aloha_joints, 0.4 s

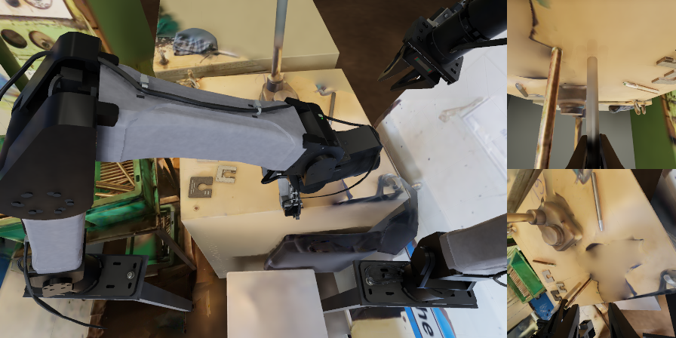R joints -2 87 87 -73 -21 27, 320 -255 220, 26 36 -90, -38 -82 -44, 29. L joints -73 119 92 -56 -45 99, 238 -55 106, 71 12 -69, -18 98 -1, 13. Camera -77 -5 535, 53 1 -85, 2 -100 1
[-1.281, 2.079, 1.613, -0.975, -0.790, 1.725, 0.14, -0.029, 1.524, 1.510, -1.274, -0.360, 0.475, 0.32]

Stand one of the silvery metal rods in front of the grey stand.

[-1.280, 2.077, 1.621, -0.994, -0.785, 1.724, 0.00, -0.029, 1.524, 1.510, -1.274, -0.360, 0.475, 0.32]
